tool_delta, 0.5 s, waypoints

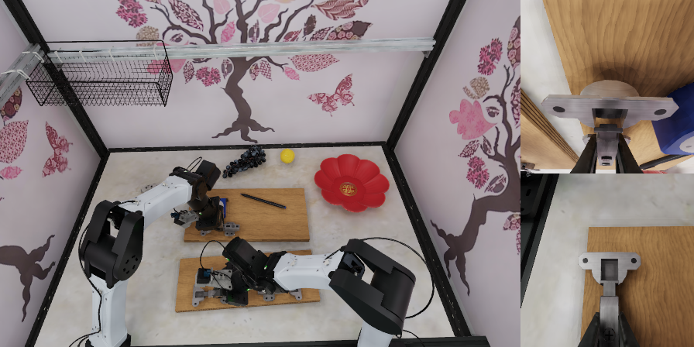R -126 841 274, -68 73 -5, -6 0 100, 16. L -138 841 478, 29 96 0, 0 -1 100, 16. Camera 891, -1 77 63, 100 1 0

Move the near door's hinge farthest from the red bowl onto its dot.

R497500504500494500484 L506500508500499499484
